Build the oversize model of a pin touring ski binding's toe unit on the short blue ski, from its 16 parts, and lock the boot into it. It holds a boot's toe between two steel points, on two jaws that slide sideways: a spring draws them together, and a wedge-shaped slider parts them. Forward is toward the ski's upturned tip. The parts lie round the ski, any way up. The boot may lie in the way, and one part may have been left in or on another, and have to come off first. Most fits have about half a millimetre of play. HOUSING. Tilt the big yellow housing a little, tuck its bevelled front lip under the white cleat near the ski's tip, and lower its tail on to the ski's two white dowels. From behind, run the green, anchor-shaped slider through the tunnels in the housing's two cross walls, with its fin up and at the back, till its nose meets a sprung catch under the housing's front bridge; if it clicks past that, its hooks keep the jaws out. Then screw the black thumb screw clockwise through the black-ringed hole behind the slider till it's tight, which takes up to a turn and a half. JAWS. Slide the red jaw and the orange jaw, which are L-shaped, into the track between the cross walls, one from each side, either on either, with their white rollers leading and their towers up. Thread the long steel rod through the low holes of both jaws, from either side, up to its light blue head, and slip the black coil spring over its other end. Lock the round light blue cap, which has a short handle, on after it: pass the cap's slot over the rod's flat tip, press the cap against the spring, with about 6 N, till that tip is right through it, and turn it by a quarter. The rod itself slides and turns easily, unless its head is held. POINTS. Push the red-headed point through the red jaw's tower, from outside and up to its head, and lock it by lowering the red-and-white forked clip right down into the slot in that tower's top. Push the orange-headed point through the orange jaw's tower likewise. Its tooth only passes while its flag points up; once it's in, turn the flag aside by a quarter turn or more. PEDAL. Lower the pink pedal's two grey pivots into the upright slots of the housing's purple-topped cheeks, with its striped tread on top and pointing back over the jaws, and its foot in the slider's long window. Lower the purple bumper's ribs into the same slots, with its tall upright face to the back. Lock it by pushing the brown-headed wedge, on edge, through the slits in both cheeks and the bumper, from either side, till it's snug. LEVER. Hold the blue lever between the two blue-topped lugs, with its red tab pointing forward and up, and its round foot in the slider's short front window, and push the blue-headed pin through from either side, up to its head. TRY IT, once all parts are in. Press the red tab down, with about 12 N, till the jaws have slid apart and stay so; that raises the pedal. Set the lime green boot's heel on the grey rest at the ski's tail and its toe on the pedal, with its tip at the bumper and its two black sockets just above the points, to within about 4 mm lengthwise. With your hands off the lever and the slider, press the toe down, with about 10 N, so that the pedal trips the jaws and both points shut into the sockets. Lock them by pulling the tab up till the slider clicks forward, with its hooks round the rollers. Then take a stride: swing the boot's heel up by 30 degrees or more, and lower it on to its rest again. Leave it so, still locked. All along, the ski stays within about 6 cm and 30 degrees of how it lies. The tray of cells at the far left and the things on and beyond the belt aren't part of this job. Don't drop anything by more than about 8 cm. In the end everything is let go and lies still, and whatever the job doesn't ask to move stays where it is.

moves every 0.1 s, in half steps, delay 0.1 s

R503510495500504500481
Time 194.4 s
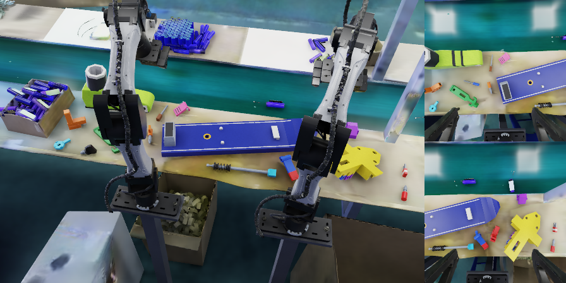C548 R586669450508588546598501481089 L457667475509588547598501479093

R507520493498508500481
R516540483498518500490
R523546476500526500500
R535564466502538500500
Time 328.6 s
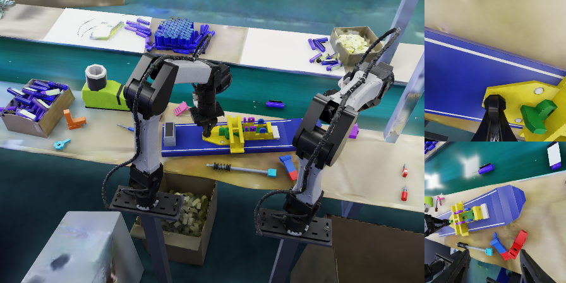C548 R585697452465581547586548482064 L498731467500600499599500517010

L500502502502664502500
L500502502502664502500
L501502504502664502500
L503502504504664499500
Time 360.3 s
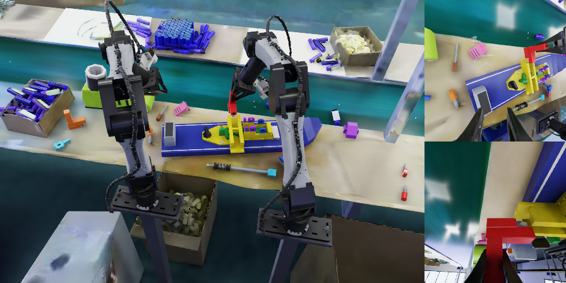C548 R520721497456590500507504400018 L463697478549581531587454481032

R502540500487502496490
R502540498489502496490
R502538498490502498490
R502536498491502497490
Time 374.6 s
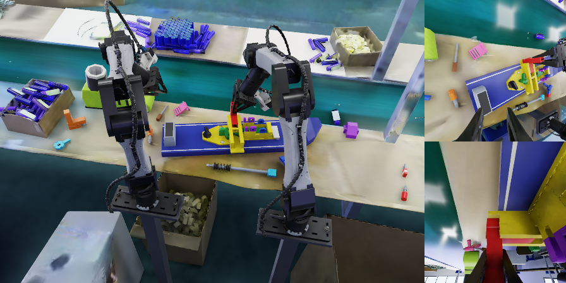C548 R521725486457590497506499400018 L463697478549581531587454481032

R503508439472500500490
R504508435472502500490
R503508429472502500490
R505508424472500500490
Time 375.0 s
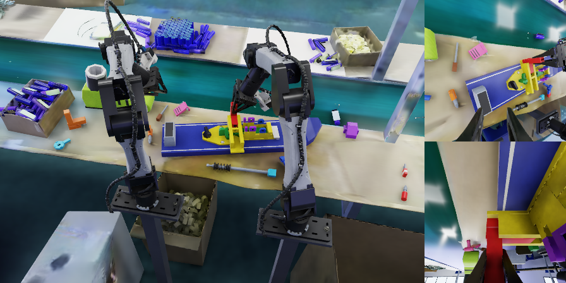C548 R521725486456590497506499400018 L463697478549581531587454481032

R504508420471500498490
R503508417469500499490
R505508412469500499490
R504508420471500498490
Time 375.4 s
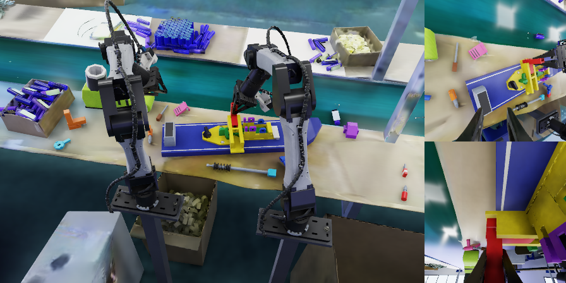C548 R521725484456590497506500400018 L463697478549581531587454481032

R502508433475500498490
R503508437475500498490
R503508439475500498490
R503508439475500498490
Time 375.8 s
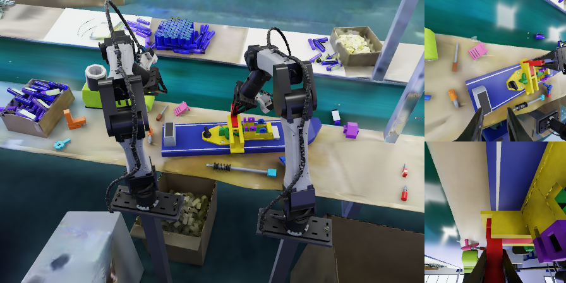C548 R521725483456590497506500400018 L463697478549581531587454481032

R503508439475500498490
R503508441475500498490
R503508441475500498490
R503508441475500498490
R503508441475500498490
R502506435474500500490
R503504429472498500490
R503504427470498503490
R502502433472498502490
R501502439476498502490
R501502439476498502490
R501502439476498502490
R501502439476498502490
R501502439476498502490
R501502439476498502490
R501502441476498502490
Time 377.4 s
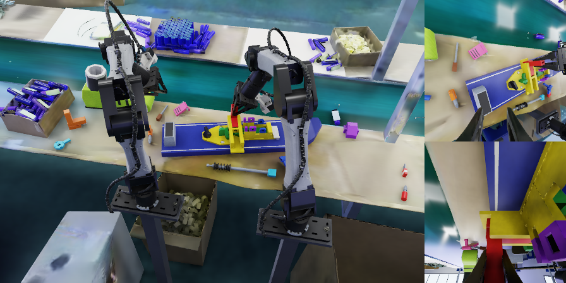C548 R521725483455589498506500400018 L463697478549581531587454481032

R501502439476498502490
R501502441476498502490
R501502453482498501490
R501502467486498500490
R499500482492500499490
R499500496498500500490
R499500496
R499500496
R499500494
R499500494
R499500494
R499500494
R499500496
R499500496
R499500496
R499500496
R499500496
R499500496498500500514
R499500496498500500511
R499500496498500500509
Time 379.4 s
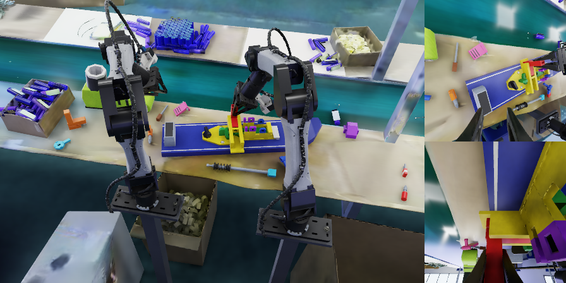C548 R521725481455589494506497400029 L463697478549581531587454481032

R498500512506500499500
R498500514506500499500
R498500514506502499500
R500500514506502499500
R500500514506502499500
R500500512506500499500
R500500512506500499500
R500500512506500499500
R500500512
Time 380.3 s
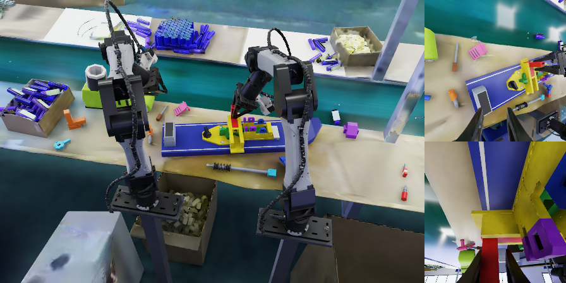C548 R521725481455589495507497400029 L463697478549581531587454481032

R502500512
R503500510
R503500506
R501500504
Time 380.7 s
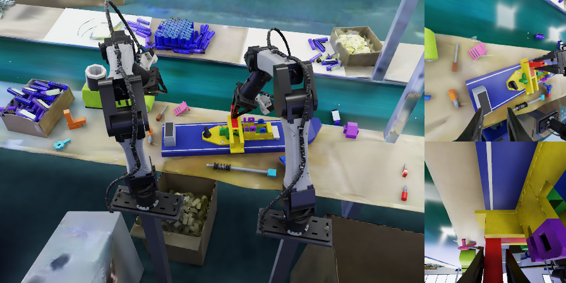C548 R521725482455589496507499400029 L463697478549581531587454481032

hold
hold
hold
R506488501 L482504501499508504515
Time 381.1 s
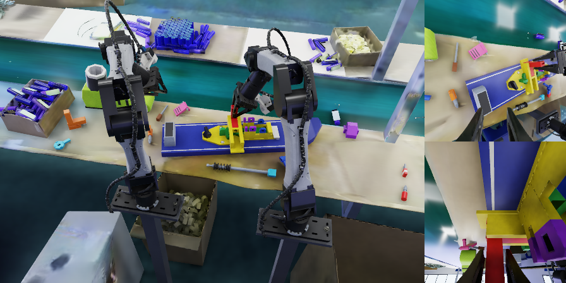C548 R521725482455589496507499400029 L463697478549581531587454481032

R512476502 L464510501499514508515
R522462499502498500500 L430518505498526516508
R527458494502496498500 L408526506499538522500
R546458481509488495500 L377534503501554530500
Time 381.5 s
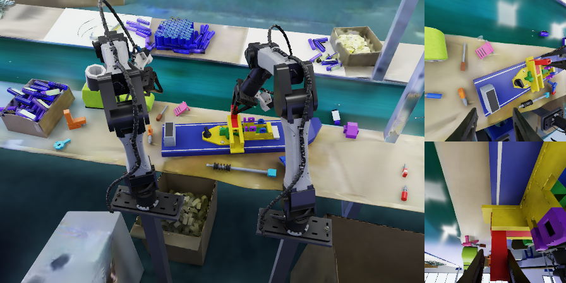C548 R522722483455589498507501400029 L454699480547584528588458476046

R555454475517480491500 L358540499499568536500
R545458475515482494500 L401530489498556529500
R529462477512486496500 L455520481497542519500
R513474480508492499500 L496506474497528509500
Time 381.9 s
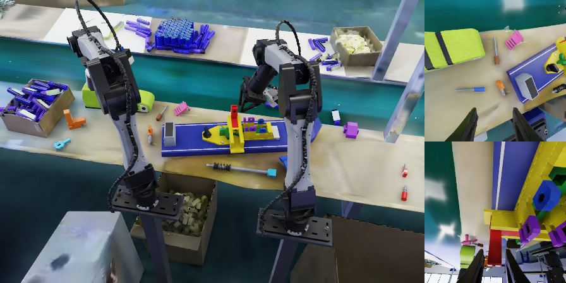C548 R528718483458591500513507401029 L434704482540590520586471458046

R507484481502494500500 L507500481497518505500
R507484483 L506498487496512503500
R506480487 L506498489496510501500
R504482489 L507496493498506500500
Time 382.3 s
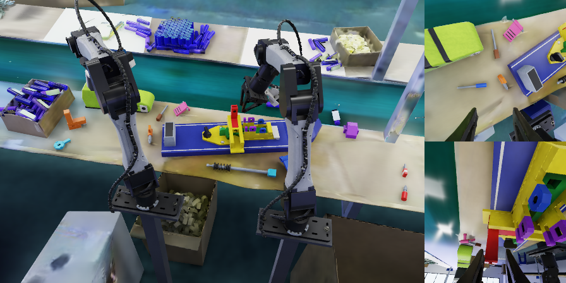C548 R528718481458591500516507401029 L435704480539590516583472452046

R505486491 L504498497
R503494495
R504502497
R502506498
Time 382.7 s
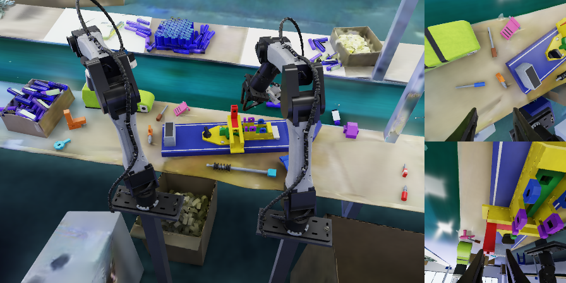C548 R529715480458591500516508402029 L435704480540591515583472451046

R500504500
hold
hold
hold
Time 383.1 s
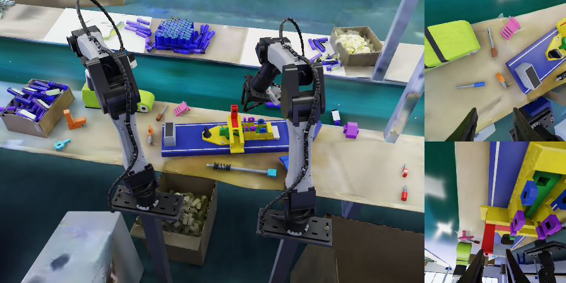C548 R529716480458591500516507402029 L435704480540591515583472451046

hold
R529492490515488494500 L444514504500518512500
R561484475528474488500 L386528509500538524500
R603468456548456481500 L340544512499556535500
R628448452565442476500 L324560500496566539500
R640442450575430472500 L333558491494574541500
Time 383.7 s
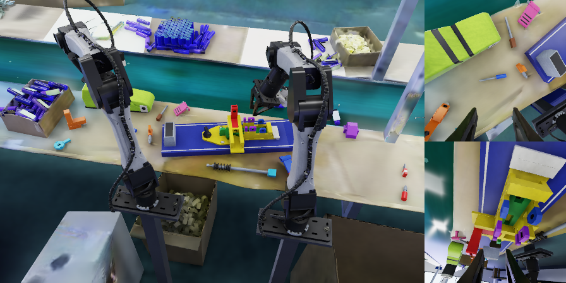C548 R542713472462592507530520407029 L414708484528595511575485436046

R642446450576422468500 L337552490494576541500
R638454451574418467500 L349544493494572537500
R632460452574416465500 L361544491491566534500
R613464457566418468500 L385544489490556528500
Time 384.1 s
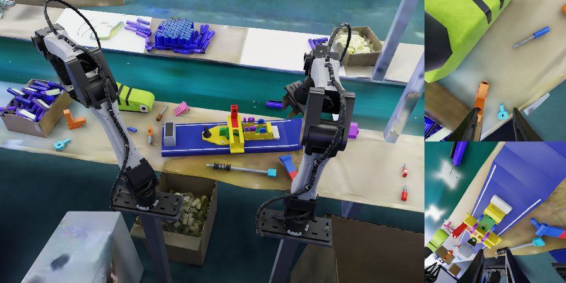C548 R567704460470591529559542431029 L390714486510599505552499415046

R590464464560422471500 L403542488491548524500
R563468474551430478500 L432542492493536517500
R543476477542438483500 L455544495496524511500
R524480484535448489500 L475538496497514505500
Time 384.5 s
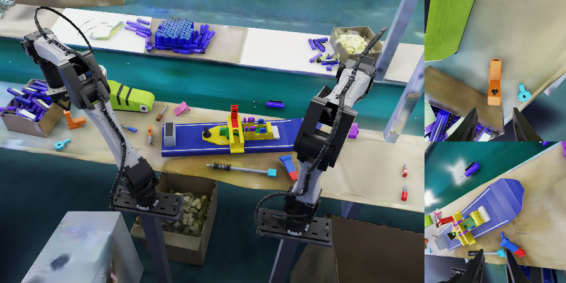C548 R583700453471586542580546461029 L379718485501600502535501406046

R515480492529458492500 L485532494496508503500
R502484502522470497500 L489530492
R495486509516480500500 L493526491
R492488513512486500500 L493524491
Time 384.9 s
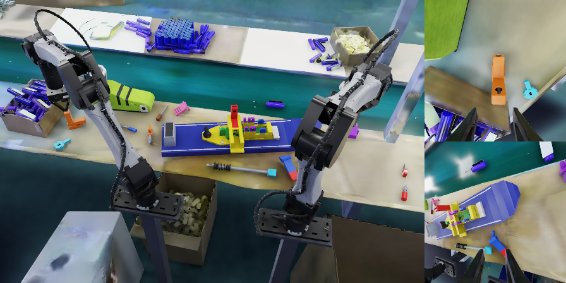C548 R586699451468583545586546477029 L378719486499600502531503405046

R494488513510492502500 L494524489495500497500
R496488515509494503500 L495522491495498497500
R496488515509496503500 L497518492
R498490512507496503500 L500510498
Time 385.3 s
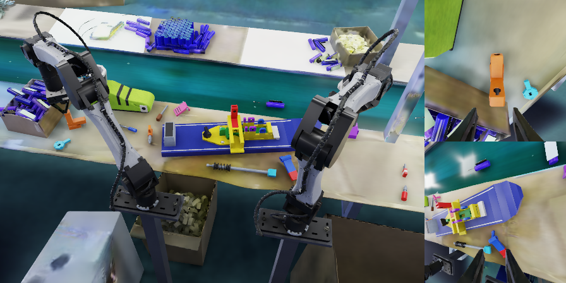C548 R585698451467582546587546480029 L377721485500600501532501405046

R500494510
R501498508
R501500504
hold
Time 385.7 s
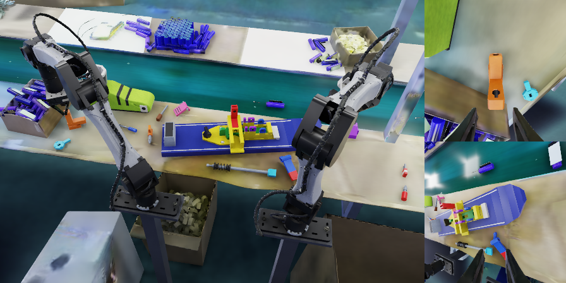C548 R585697452465581547586548482029 L377722484500600500532500405046

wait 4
L506510499
L510522498502498498500
L508532499
L501526506
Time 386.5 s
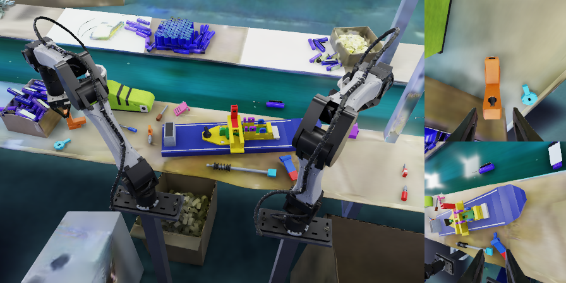C548 R585697452465581547586548482029 L378727483503600497532496405046

L496516511507498503500
L496514513507498503500
L496512511507498503500
L499514508506498501500
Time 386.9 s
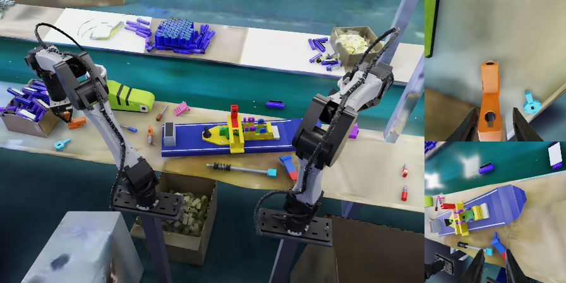C548 R585697452465581547586548482029 L378731483502600498532498405046

L499508506
L499504508
L499498508
L501496508
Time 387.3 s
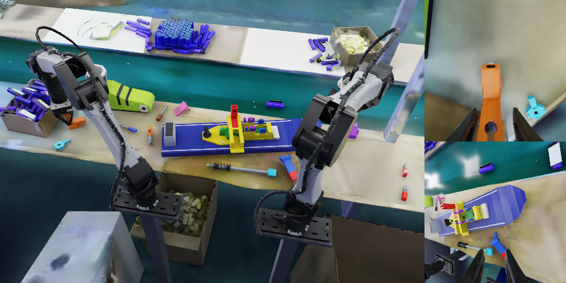C548 R585697452465581547586548482029 L378733484501600499532498405046

L503496506
L503494506
L503494506
L503494506
L503496504
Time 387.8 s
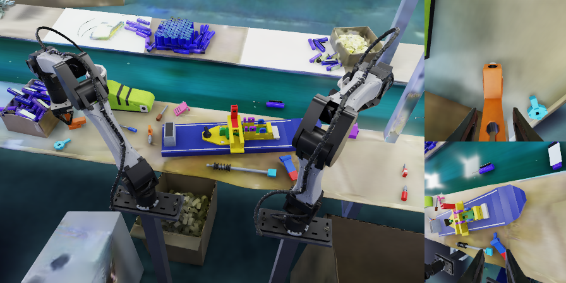C548 R585697452465581547586548482029 L378733484502600500532499405046

L502496502
L502496502
L500494500
L498492500
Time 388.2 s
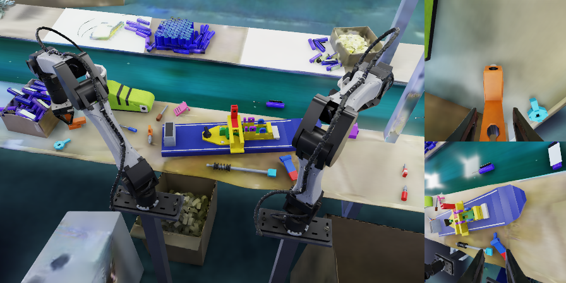C548 R585697452465581547586548482029 L378733484502600500533499406046

L498494500
L500494502
L500494502
L498494500
L498494500
L498494500
L498494500
L498494500
L500496500
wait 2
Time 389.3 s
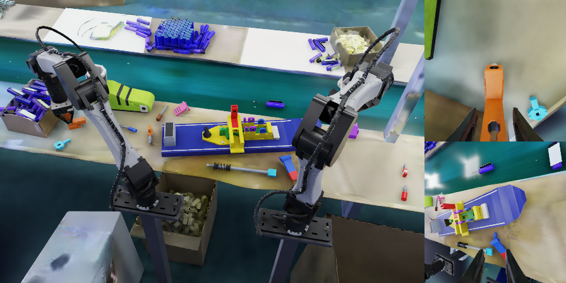C548 R585697452465581547586548482029 L378732484502600501533500406046

hold
L500502500498500500460
L500500500500502500460
L500500500500500500475
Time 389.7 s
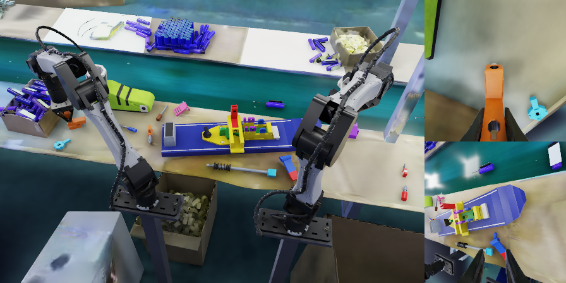C548 R585697452465581547586547482029 L378732484502600501533500406021

L500502498498500500480
L500500500498500500480
L500502498498500500480
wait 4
L500486498
L500472498
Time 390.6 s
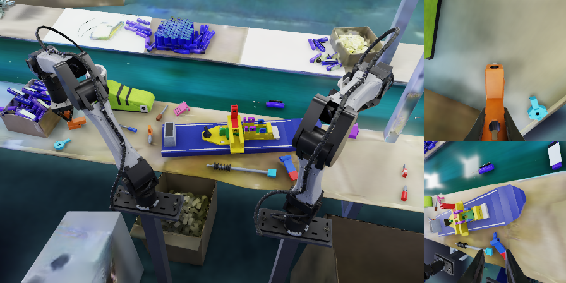C548 R585697452465581547586547482029 L378731484502600500533500406021

L506452497500496500490
L512438496500492500490
L542422483500484500490
L569402475500476500490
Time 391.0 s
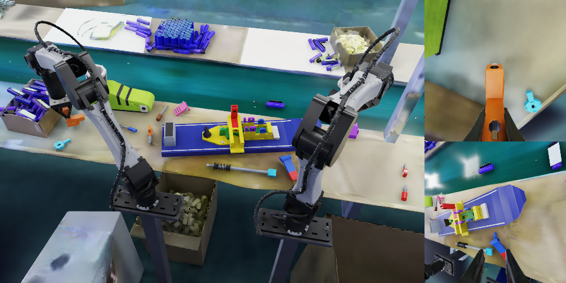C548 R585697452465581547586547482029 L380724483501600500537500407021

L614402462500468500490
L645418454500462498490
L663456443497456496490
L664480445497450496490
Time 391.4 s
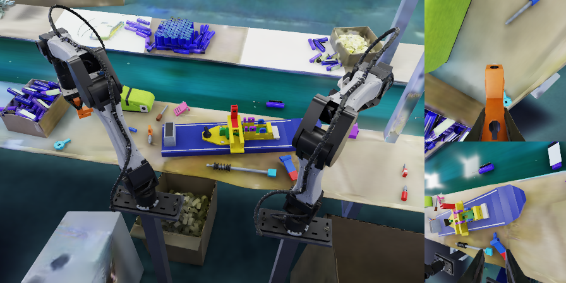C548 R585697452465581547586547482028 L400711477501600501548500412021

L658498448500448498490
L651502457502444502490
L650502461504444501490
L648500463504442501490
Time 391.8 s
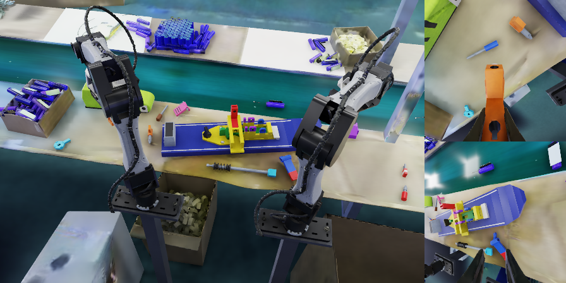C548 R585697452465581547586547482028 L431710466501600498566498425021

L638502465504442501490
L632504464502442502490
L616506466502444500490
L604506468500448500490
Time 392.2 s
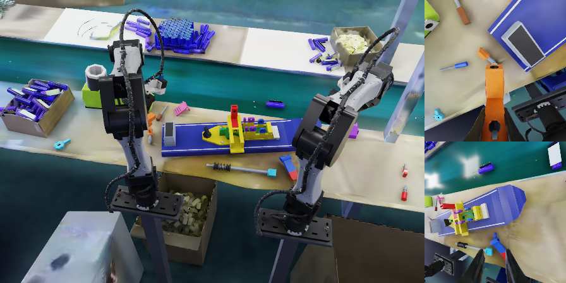C548 R585697452465581547586547482028 L452710461501600501577500437021

L593506470498450500490
L589506470498452500490
L586506469498454500490
L584506469500456500490
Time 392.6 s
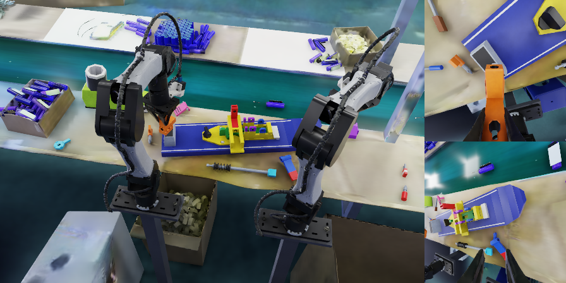C548 R585697452465581547586547482028 L468710456501600500587500450021

L590504468500456500490
L596506469500454500490
L616506466500450500490
L633506468500446500490
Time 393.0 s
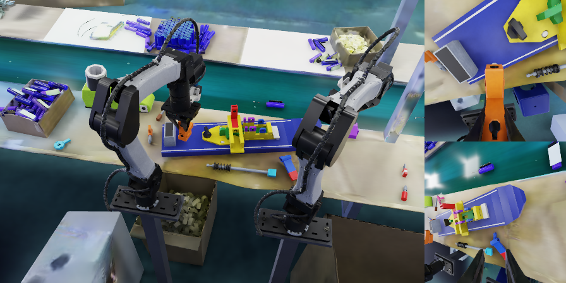C548 R585697452465581547586547482028 L485710448500600500593499462021

L647506470502442500490
L652506473504438497490
L640516477506440497490
L629524480506444497490
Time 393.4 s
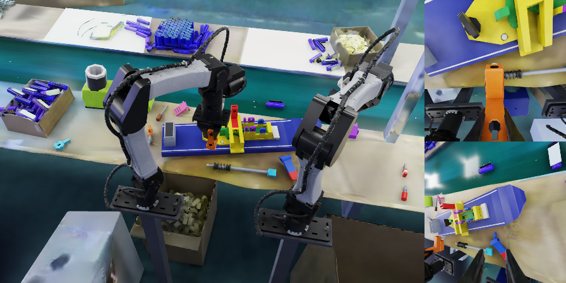C548 R585697452465581547586547482028 L508711440499600499598501481021

L605536486504450497490
L590544492504456497490
L561544501504468497490
L539544506505478495490
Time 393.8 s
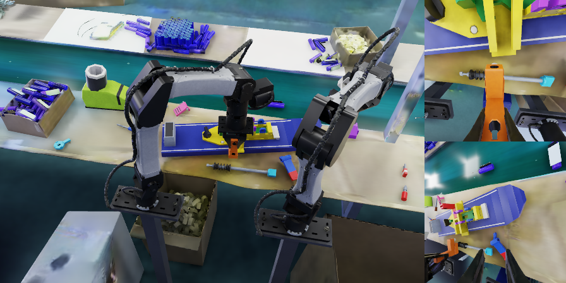C548 R585697452465581547586547482028 L522718436499600499600501501021

L526528510505488495490
L513522508504492497490
L509516507
L507516505
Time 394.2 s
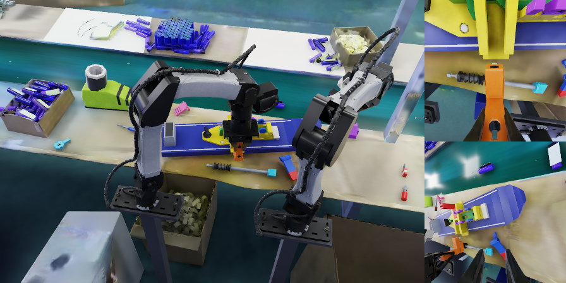C548 R585697452465581547586547482028 L524719437501600500600499505021

L505516503
L503516504
L503516504
L500512502
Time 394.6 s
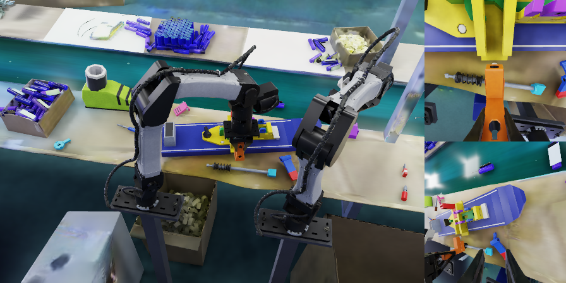C548 R585697452465581547586547482028 L524720437501600500600499506021

L500506502
hold
hold
hold
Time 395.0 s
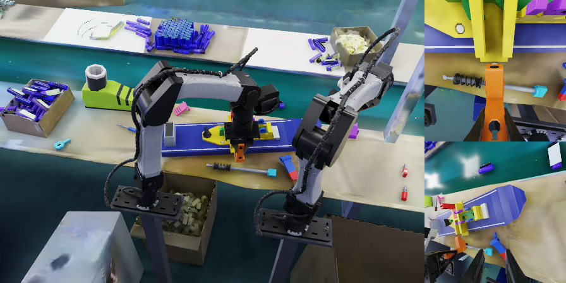C548 R585697452465581547586547482028 L524721437501600500600499505021

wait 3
L498506502
L498510502
L501516504502500500490
L503514506
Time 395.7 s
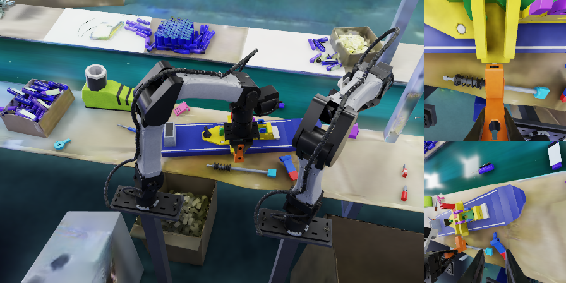C548 R585697452465581547586547482028 L524722437500600500600500505021

L503510506
L505506505
L503502506
L503502504
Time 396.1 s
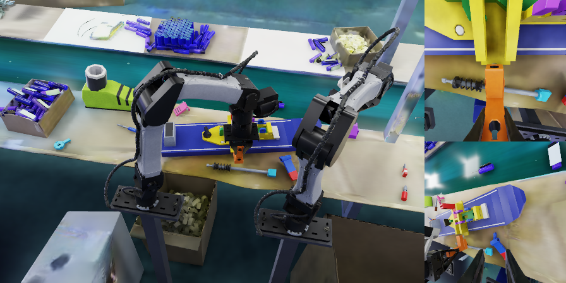C548 R585697452465581547586547482028 L524723438500600501600500505021

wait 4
L500502502502502500490
L501500504
L499500504
L499500506
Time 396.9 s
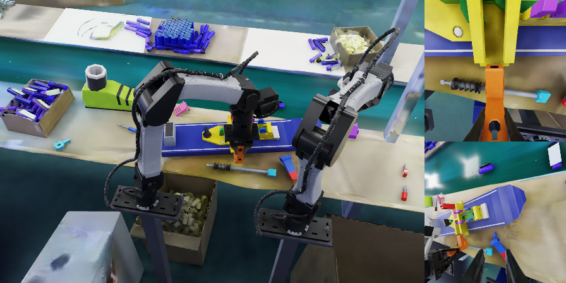C548 R585697452465581547586547482028 L524724438501600502600499505021

L499500506
L500500510
L500498512
L499498518
L501496520
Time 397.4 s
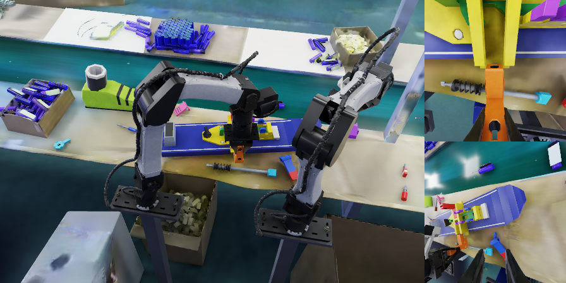C548 R585697452465581547586547482028 L524724439500600502600500505021

L503496522
L504498524
L502498528504500497490
L502496528506498499490
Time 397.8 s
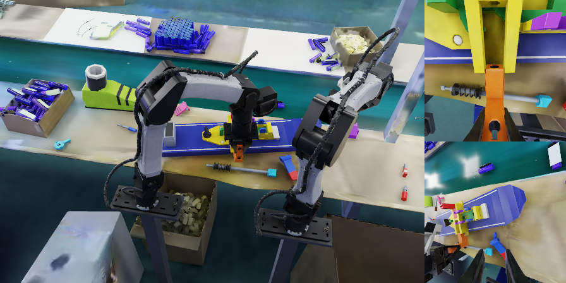C548 R585697452465581547586547482028 L524725441500600501600499505021

L502496524
L503496530506498499490
L503496536508498499490
L504494542510498498490
L502494542512498500490
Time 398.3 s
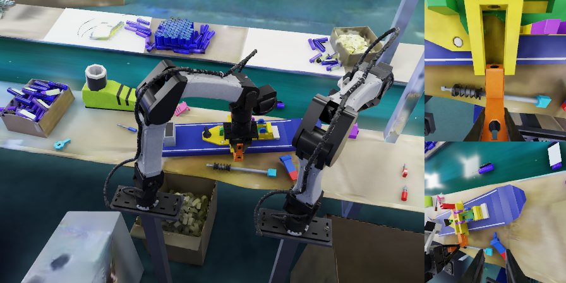C548 R585697452465581547586547482028 L524725441500600500600500505021

L501494546514498500490
L502494550516498500490
L501494557518496499490
L503494558520496499490
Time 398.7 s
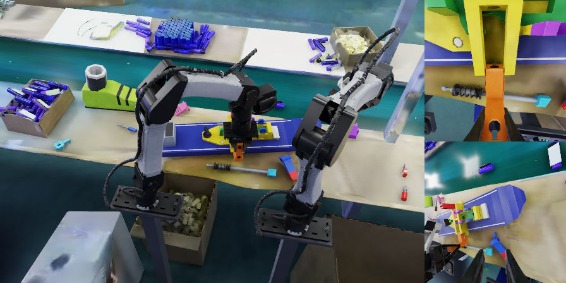C548 R585697452465581547586547482028 L524725441501600499600499505021

L501494562520496499490
L502494554516498500490
L504492542512500500490
L505492544512500500490
